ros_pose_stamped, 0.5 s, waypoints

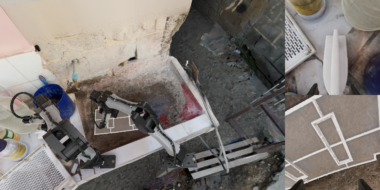R 288 180 39, 11 6 -99, 30 95 9, 72. L 176 509 127, -11 53 -84, 99 17 -3, 43. Camera -137 -9 965, 52 -2 -85, -3 -100 1
right_pose: {position: {x: 0.2884, y: 0.1798, z: 0.0387}, orientation: {x: 0.154, y: 0.986, z: 0.036, w: 0.049}}
right_gripper: {position: 0.0718}
left_pose: {position: {x: 0.1765, y: 0.5091, z: 0.1270}, orientation: {x: -0.622, y: -0.730, z: -0.173, w: 0.224}}
left_gripper: {position: 0.0430}

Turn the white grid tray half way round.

right_pose: {position: {x: 0.2830, y: 0.1863, z: 0.0153}, orientation: {x: 0.077, y: 0.996, z: -0.003, w: 0.043}}
right_gripper: {position: 0.0715}
left_pose: {position: {x: 0.1758, y: 0.5109, z: 0.1371}, orientation: {x: -0.616, y: -0.729, z: -0.188, w: 0.232}}
left_gripper: {position: 0.0441}
